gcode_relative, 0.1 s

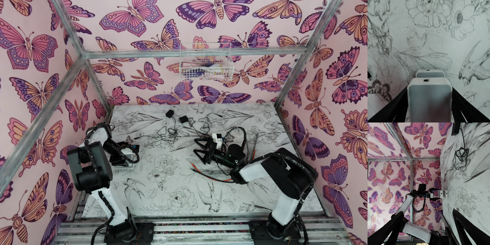R 326 9 162, 49 87 -2, -2 -1 -100, 92. L 321 362 60, 1 -33 -94, -100 -1 -1, 67. Camera -116 68 886, 63 0 -77, -2 -100 -1

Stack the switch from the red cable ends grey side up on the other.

T1 G91 G1 X0.0 Y0.0 Z0.0 A0.0 B0.0 C0.0 S92.6
T2 G91 G1 X-1.9 Y-0.5 Z-2.5 A-0.2 B0.5 C0.0 S25.8
